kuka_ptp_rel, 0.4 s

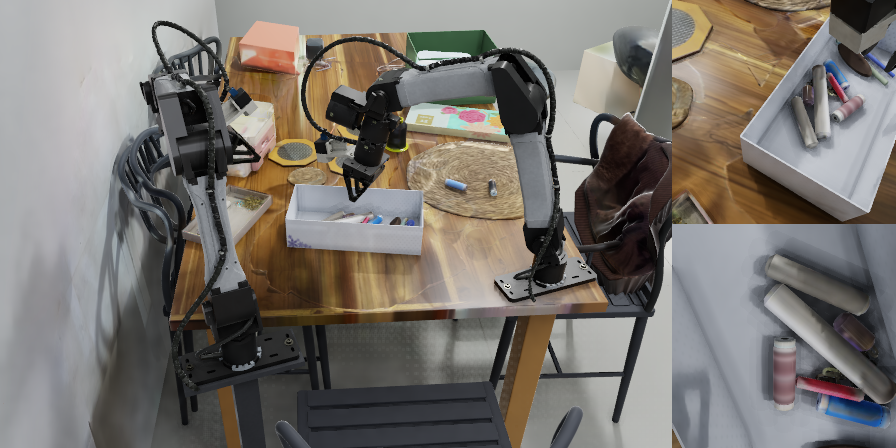R joints 47 108 90 -59 -4 3, 268 -6 114, 10 20 -97, 70 -71 -7, 29. L joints 3 111 97 -80 56 87, 362 191 196, 1 -83 -56, -99 -8 11, 37. Camera -790 398 873, 76 -26 -60, -33 -95 -1

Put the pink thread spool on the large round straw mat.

R: PTP_REL {A1 0.02, A2 0.14, A3 0.16, A4 -0.01, A5 0.00, A6 0.04}
L: PTP_REL {A1 0.11, A2 -0.01, A3 -0.06, A4 -0.04, A5 0.02, A6 0.13}
L: GRIP(37.3)
